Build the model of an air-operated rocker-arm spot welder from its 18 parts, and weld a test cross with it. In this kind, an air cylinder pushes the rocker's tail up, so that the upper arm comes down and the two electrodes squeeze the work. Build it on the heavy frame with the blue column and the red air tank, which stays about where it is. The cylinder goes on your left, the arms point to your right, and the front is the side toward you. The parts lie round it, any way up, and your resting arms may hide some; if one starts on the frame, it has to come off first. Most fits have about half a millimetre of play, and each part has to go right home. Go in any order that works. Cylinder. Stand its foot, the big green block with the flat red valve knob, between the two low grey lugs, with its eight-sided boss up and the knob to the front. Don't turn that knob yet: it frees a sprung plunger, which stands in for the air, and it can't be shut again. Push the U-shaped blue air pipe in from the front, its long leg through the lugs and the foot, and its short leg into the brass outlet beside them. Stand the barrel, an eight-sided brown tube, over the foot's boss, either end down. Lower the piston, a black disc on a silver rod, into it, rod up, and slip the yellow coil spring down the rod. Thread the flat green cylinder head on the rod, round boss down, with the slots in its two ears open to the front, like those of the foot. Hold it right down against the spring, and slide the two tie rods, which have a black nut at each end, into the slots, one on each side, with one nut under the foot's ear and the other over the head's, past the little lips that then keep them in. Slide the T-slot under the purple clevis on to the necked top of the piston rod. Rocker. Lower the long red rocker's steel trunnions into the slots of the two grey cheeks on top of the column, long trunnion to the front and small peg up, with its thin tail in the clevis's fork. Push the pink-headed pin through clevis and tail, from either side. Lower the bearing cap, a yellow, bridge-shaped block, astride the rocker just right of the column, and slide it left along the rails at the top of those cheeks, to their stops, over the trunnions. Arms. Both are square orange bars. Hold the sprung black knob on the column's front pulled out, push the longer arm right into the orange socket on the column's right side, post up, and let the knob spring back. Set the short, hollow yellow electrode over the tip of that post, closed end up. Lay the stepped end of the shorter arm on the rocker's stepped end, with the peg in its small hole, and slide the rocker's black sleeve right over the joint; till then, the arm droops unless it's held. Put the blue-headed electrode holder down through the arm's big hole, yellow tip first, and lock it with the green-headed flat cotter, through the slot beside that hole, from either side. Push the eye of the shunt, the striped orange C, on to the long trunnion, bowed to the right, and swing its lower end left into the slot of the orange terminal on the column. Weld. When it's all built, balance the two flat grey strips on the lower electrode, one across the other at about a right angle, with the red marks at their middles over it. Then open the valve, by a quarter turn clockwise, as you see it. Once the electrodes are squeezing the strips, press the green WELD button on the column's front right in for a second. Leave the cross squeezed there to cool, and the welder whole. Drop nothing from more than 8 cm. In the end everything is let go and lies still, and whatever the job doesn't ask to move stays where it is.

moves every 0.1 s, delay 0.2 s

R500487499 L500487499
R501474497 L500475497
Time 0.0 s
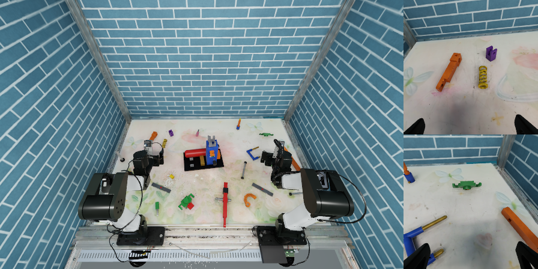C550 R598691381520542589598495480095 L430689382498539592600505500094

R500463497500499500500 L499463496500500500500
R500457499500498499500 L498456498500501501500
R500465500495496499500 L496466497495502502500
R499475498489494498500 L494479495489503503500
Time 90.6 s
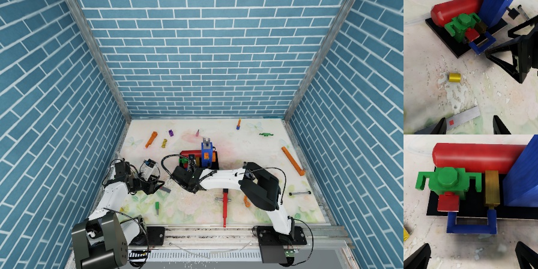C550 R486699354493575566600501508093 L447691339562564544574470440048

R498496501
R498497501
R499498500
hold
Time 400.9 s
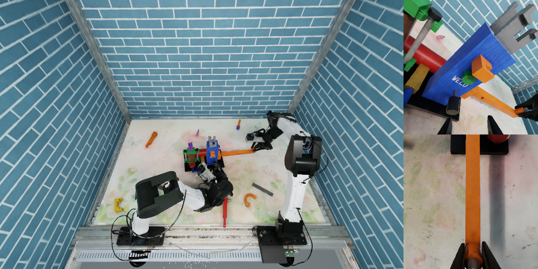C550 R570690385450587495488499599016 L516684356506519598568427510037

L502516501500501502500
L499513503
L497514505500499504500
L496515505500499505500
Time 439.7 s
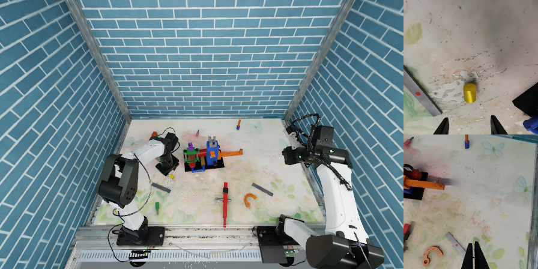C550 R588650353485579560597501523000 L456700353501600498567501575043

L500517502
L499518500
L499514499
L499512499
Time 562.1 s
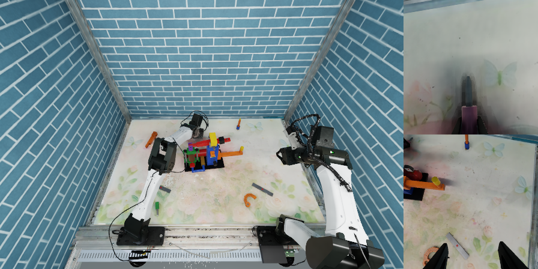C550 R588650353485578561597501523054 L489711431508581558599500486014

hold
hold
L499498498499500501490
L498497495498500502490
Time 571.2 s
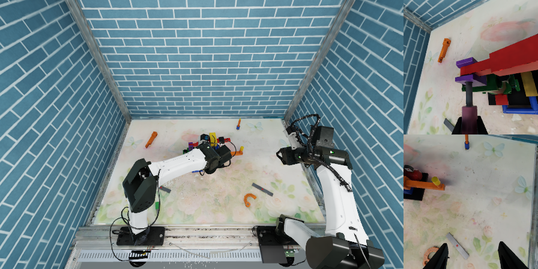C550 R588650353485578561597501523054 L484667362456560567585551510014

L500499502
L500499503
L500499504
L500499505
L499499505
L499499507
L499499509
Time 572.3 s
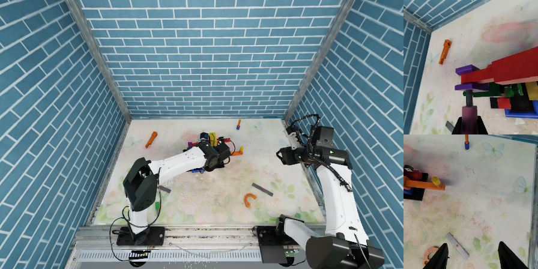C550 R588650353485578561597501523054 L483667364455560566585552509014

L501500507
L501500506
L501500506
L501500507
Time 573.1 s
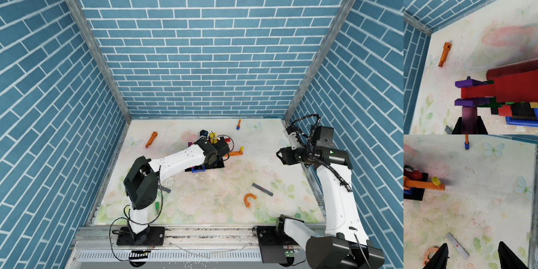C550 R588650353485578561597501523054 L483667367455560567585552510014

L501500507
L501500508
L500500500500500500490
hold
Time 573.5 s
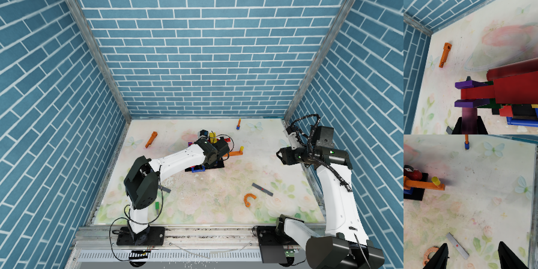C550 R588650353485578561597501523054 L483667368455560566584553508014

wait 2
L500500501500500500532
L500500501500500500532
L500500500500500500525
hold
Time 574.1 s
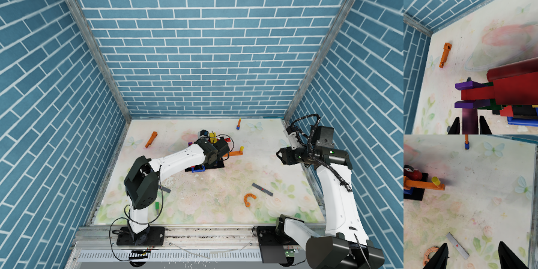C550 R588650353485578561597501523054 L483667368455560566584554508032

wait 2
L502499498
L503497496
L504495494
L503495493
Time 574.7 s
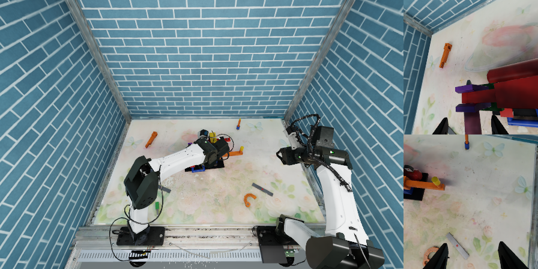C550 R588650353485578561597501523054 L483666368455560567584553509045

L506491488
L508487484
L510483481
L508483479
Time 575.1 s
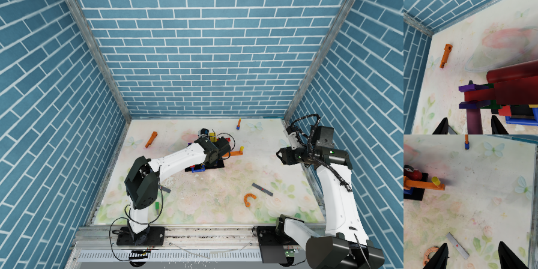C550 R588650353485578561597501523054 L485663367456560567585552509045

L502490484
L497497488498499503500
L495501492498499503500
L496502494498500502500
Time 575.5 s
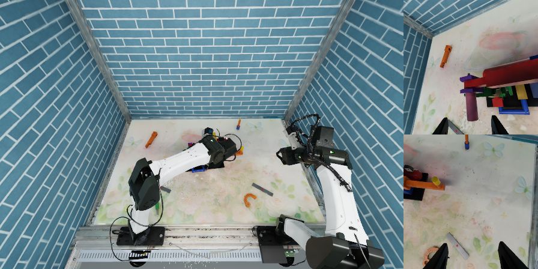C550 R588650353485578561597501523054 L488658363457560568585551509045

L498502495
L498502496
L498502496
L499502496
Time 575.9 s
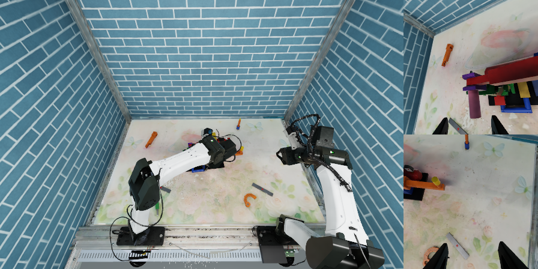C550 R588650353485578561597501523054 L488658363456560567585552509045

L499502497
L499501498
hold
hold
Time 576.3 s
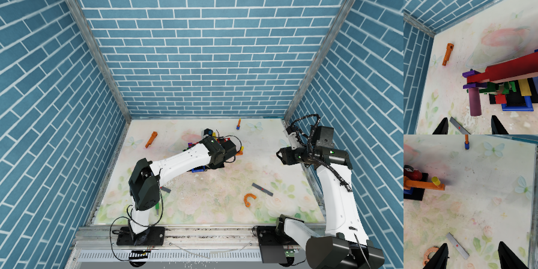C550 R588650353485578561597501523054 L487659362456560567584553509045

hold
L493496503494501502500
L486491506489503505500
L477478515486504504500
L470467525485503501500
L465461527487503499500
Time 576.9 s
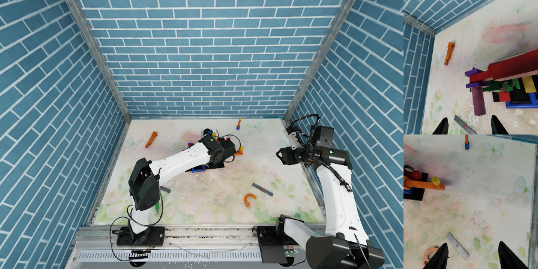C550 R588650353485578561597501523054 L485657363454561564582556505045

L463459525488504498500
L467461523491506496500
L470459526495507492500
L481479531497507488500
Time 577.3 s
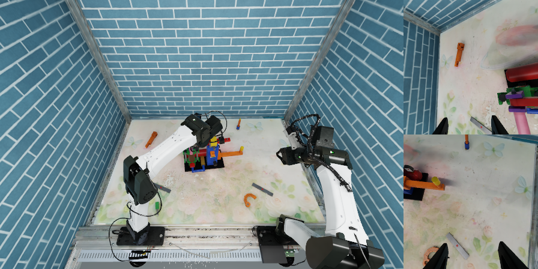C550 R588650353485578561597501523054 L471644373454568557583556500045

L491499535498507486500
L501510530498507487500
L506517531500507486500
L506522534500507485500
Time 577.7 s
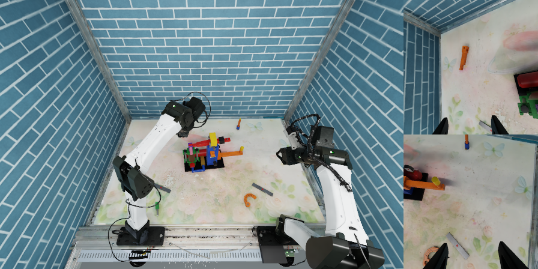C550 R588650353485578561597501523054 L463640381460574554587549498045

L504525535500506485500
L501522538502506484500
L501523540503506484500
L501524539503507485500
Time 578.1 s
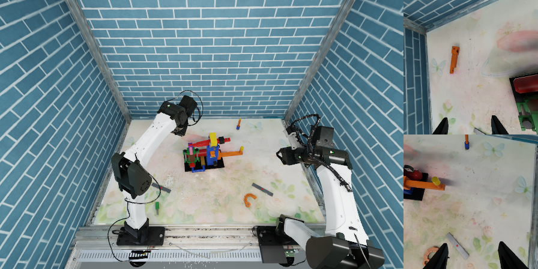C550 R588650353485578561597501523054 L461649387468580551591541493045

L499524540505507485500
L497526541505508485500
L497525539505509486500
L494522541507509486500
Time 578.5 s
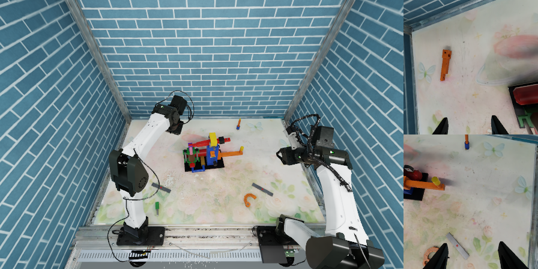C550 R588650353485578561597501523054 L455660395478585549595530491045

L492522541509510486500
L492521539509510486500
L489520539511510487500
L487517539513511487500
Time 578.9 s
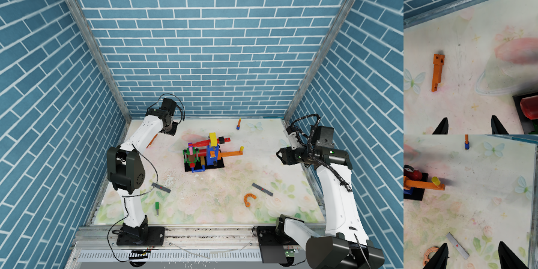C550 R588650353485578561597501523054 L448669402489586549597520488045

L487515537513511488500
L483513536515512488500
L481512535517513488500
L481511532517513489500
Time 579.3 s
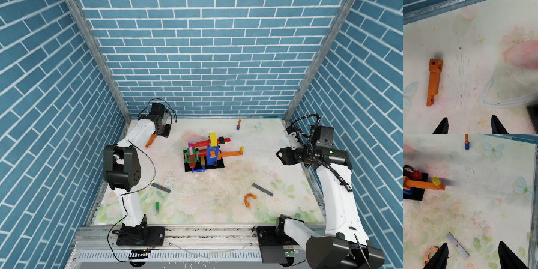C550 R588650353485578561597501523054 L441678407497586552598512485045

L478509529519513490500
L477506528521514491500
L476505525521514492500
L474502521522513494500
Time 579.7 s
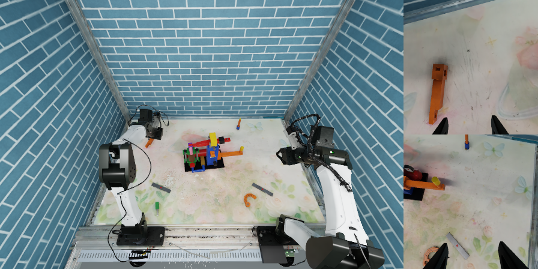C550 R588650353485578561597501523054 L430688409509581557598504479045

L474501518522512495500
L476500514521512496500
L486493516519511497500
L491494516516508498500
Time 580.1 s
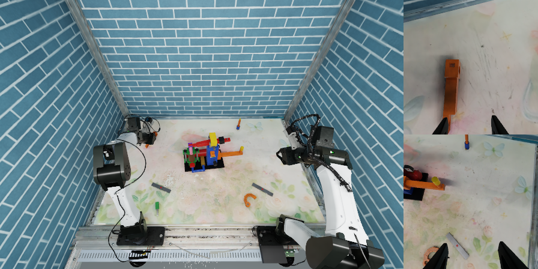C550 R588650353485578561597501523054 L420694409515576563597501476045

L495496515513507498500
L495500512510505498500
L495502510508504498500
L494500509508503499500
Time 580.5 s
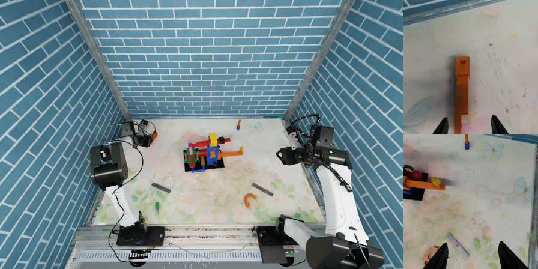C550 R588650353485578561597501523054 L415697409519572567596500473045

L495498510508504499500
L495497511509504499500
L495498511508504499500
L495498510508503498500
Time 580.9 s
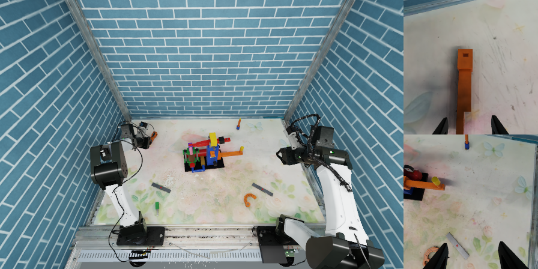C550 R588650353485578561597501523054 L414700408518572566597499474045

L496497510508504498500
L498495511508504499500
L499493512508504499500
L501492512509504499500
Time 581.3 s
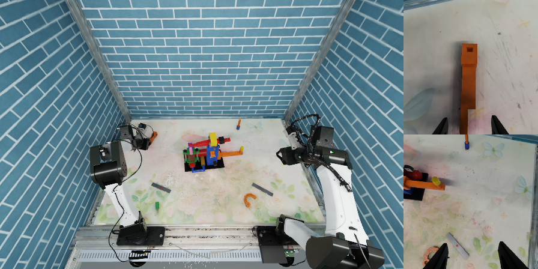C550 R588650353485578561597501523054 L412702408518573566597498475045

L501491512509504499500
L501491512509504499500
L501490512508504499500
L500491511508504499500
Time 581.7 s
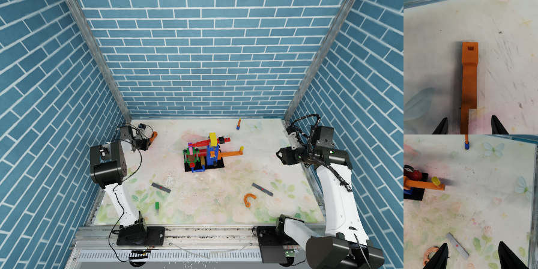C550 R588650353485578561597501523054 L412702408518572567597498475045

L499492509506503500500
L499493507504502500500
L500495505
L500496503
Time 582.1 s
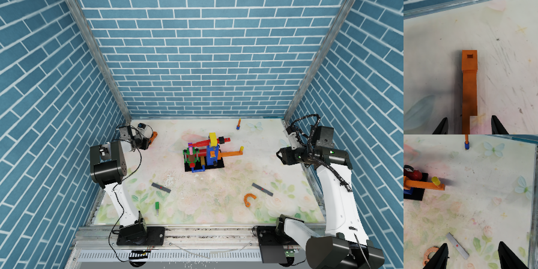C550 R588650353485578561597501523054 L412701410521569570596498472045

L499497503
L499497502
L499498502
hold
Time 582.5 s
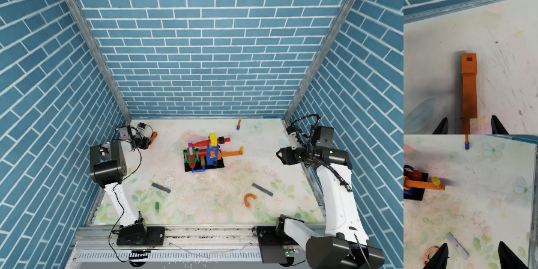C550 R588650353485578561597501523054 L412701410522568570596499471045

hold
hold
L500502499
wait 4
L503506505
L506512512500501501500
L508517517
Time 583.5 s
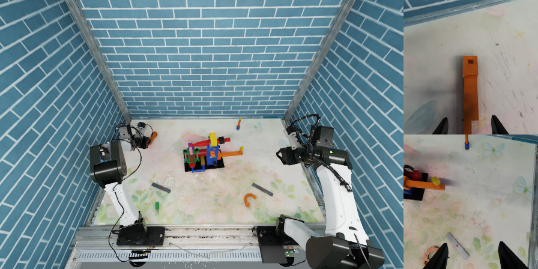C550 R588650353485578561597501523054 L412700411522567571596499471045

L509517518
L507509515
L504504515
L502502515503499501500
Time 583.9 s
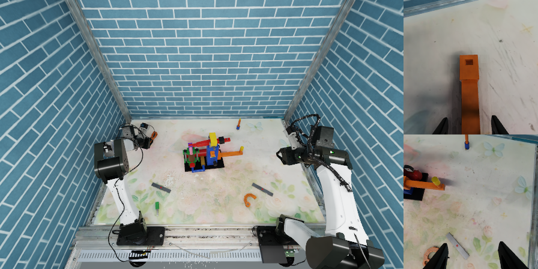C550 R588650353485578561597501523054 L414707414523569569595498470045

L502503515503499501500
L503503511
L504503509
L503501509
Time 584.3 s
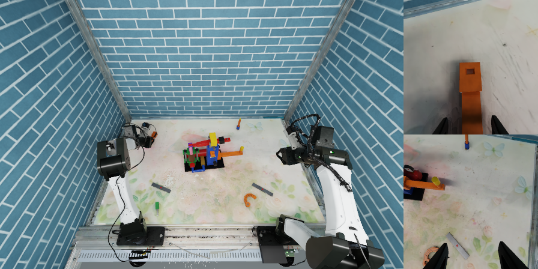C550 R588650353485578561597501523054 L414709418523569569595499470045

L503501511
L503502510
L503503510
L503501507
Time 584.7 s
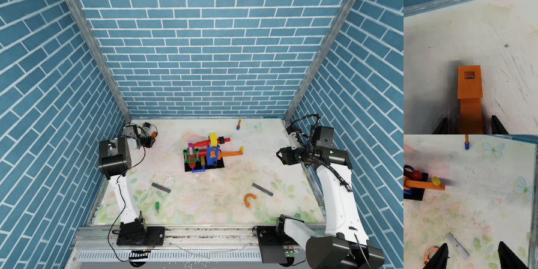C550 R588650353485578561597501523054 L415710420523569569595499470045

L502499506
L502499504
L502499504
L502499504
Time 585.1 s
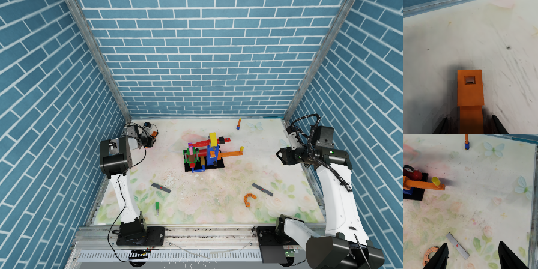C550 R588650353485578561597501523054 L415711421523568569595499470045

L502499504
L501499503
L500499502
hold
L499499501500499500460
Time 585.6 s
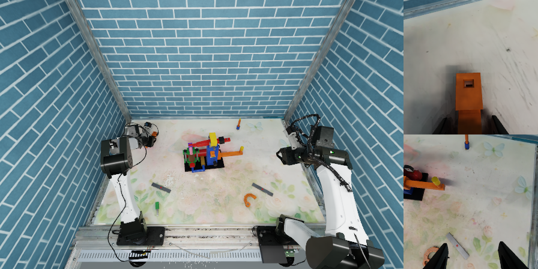C550 R588650353485578561597501523054 L416711422522568570595500470045

L500500500500500500460
L500499500500500500476
L500499500500500500481
L500500500500500500481
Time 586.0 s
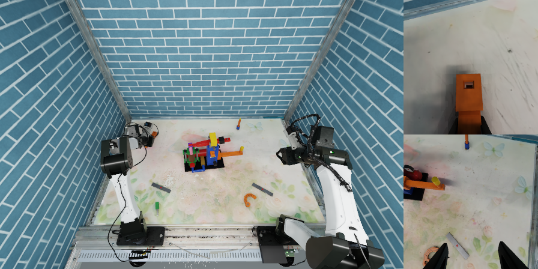C550 R588650353485578561597501523054 L415711422521568570596500471019

L500499500500500500481
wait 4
R494495507501504507490 L501499497498500500490
R487490515501508515490 L502497495497500499490
R484487520501509518495 L503488496498502500490
R481483523502508518500 L504480497499503502490
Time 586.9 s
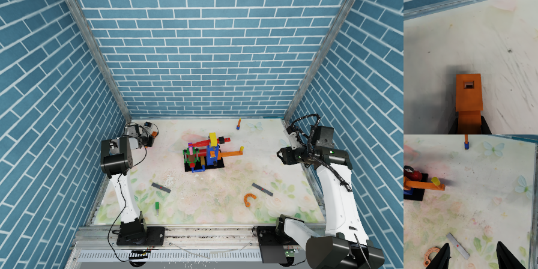C550 R588650353485578560598503521047 L415711422521568570596500471020

R481482522503508518500 L510471500503505503490
R481482521502508517500 L517463503507507505490
R476480525501509521500 L521455506511509506490
R470478529500509524500 L522450508513510507490
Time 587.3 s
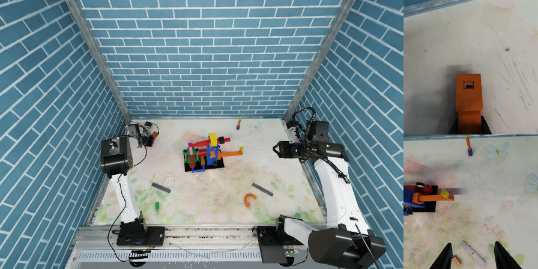C550 R583648358478576561598518512045 L417710422522569568595500469020

R469479529499509524500 L526450507515511507490
R470480526498508523500 L531452506515512507490
R473481523498508522500 L535453504516513508490
R472481522498507521500 L539454501516514508490
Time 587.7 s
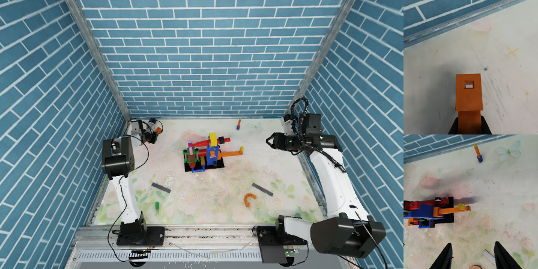C550 R574645366468573560592539502045 L425700424526564572591508460020

R470481521497507521500 L538454498516514507490
R470481520497506520500 L535454498516513507490
R470482520497506520500 L535453496516513506490
R470483519496506520500 L537452495517513506490
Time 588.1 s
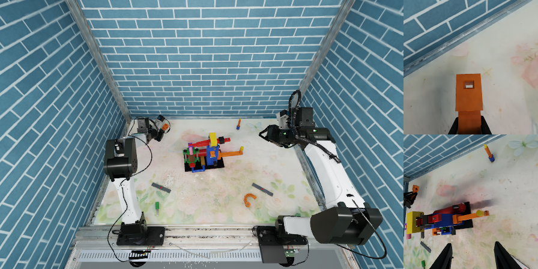C550 R568642371460570559585553495045 L437694425531559575585517451020

R470483519496505519500 L537453493517513506490
R469482518495505519500 L538453491517513506490
R468482517494504519500 L537452490517513505490
R468483516494504519500 L535454489517513505490
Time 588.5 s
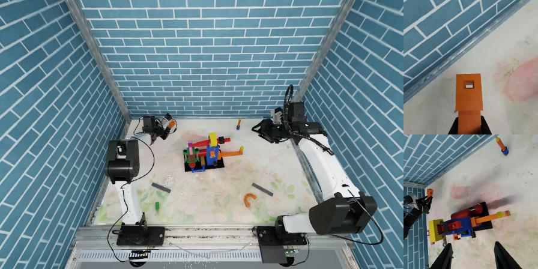C550 R559640376452567557574565485045 L448685424537553576577528443020

R467484515493504519500 L536453488517513505490
R466485514493504518500 L536453485518513505490
R466484513493504518500 L536454484518513504490
R465484513492503518500 L536453482518513504490
